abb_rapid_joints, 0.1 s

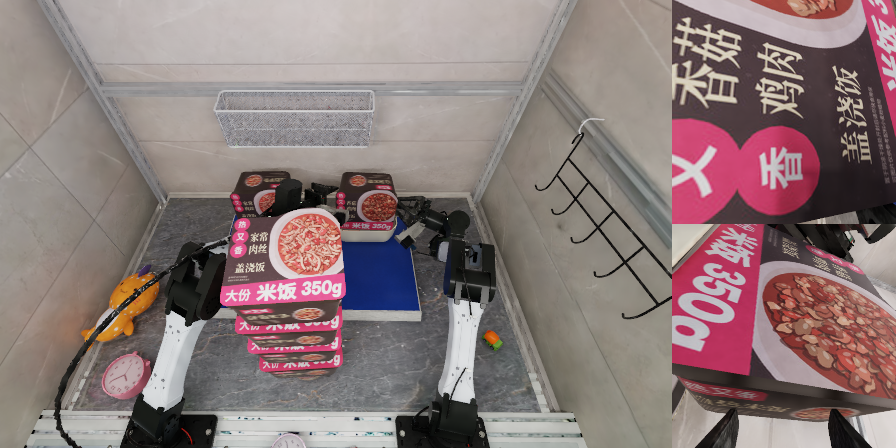R joints -10 148 96 82 -74 -81, 566 -249 159, 42 90 14, -35 2 94, 58. L joints -28 137 110 9 20 81, 573 -60 161, 63 -72 -31, -41 3 -91, 88. Camera -110 -73 875, 64 1 -77, 1 -100 0
T_ROB_R: MoveAbsJ [-10.4,148.2,95.7,82.2,-73.8,-81.3], vmax, fine, tool0;
T_ROB_R: g_MoveTo 58.3;
T_ROB_L: MoveAbsJ [-27.7,136.9,109.5,8.7,20.2,81.2], vmax, fine, tool0;
T_ROB_L: g_MoveTo 87.9;

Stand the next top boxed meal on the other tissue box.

T_ROB_R: MoveAbsJ [-11.9,148.5,95.7,82.7,-71.3,-80.5], vmax, fine, tool0;
T_ROB_R: g_MoveTo 58.2;
T_ROB_L: MoveAbsJ [-27.0,135.2,106.8,11.0,20.4,80.6], vmax, fine, tool0;
T_ROB_L: g_MoveTo 87.6;
